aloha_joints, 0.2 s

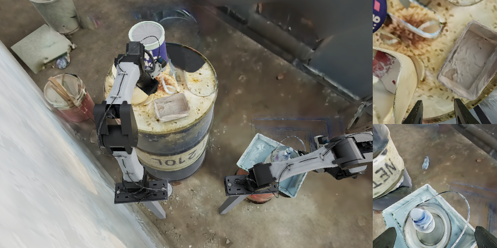R joints -85 142 75 -34 -54 -103, 164 -554 790, 80 18 -58, 21 -98 -1, 91. L joints -4 101 89 -60 10 39, 393 162 1034, 28 -20 -94, -70 -71 -6, 39. Camera -198 48 1816, 46 -3 -89, -6 -100 -1
[-0.078, 1.767, 1.549, -1.047, 0.175, 0.684, 0.42, -1.490, 2.475, 1.311, -0.599, -0.942, -1.791, 0.99]

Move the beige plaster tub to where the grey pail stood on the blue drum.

[-0.121, 1.659, 1.376, -0.962, 0.269, 0.862, 0.47, -1.490, 2.475, 1.311, -0.599, -0.942, -1.791, 1.00]
